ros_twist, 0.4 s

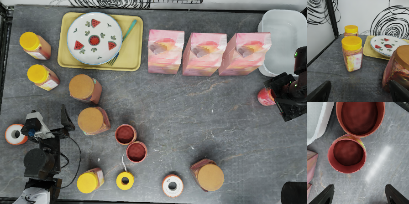R 404 -387 129, 0 -9 -100, -91 -42 4, 81. L 356 323 109, 95 21 -23, 22 -98 3, 90. Camera 277 3 865, 15 -1 -99, 2 -100 1

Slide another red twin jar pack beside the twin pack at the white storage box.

right_twist: {linear: {x: -0.044, y: 0.121, z: 0.018}, angular: {x: -0.03, y: -0.04, z: 0.46}}
right_gripper: {position: 0.082}
left_twist: {linear: {x: 0.000, y: 0.000, z: 0.000}, angular: {x: 0.00, y: 0.00, z: 0.00}}
left_gripper: {position: 0.090}
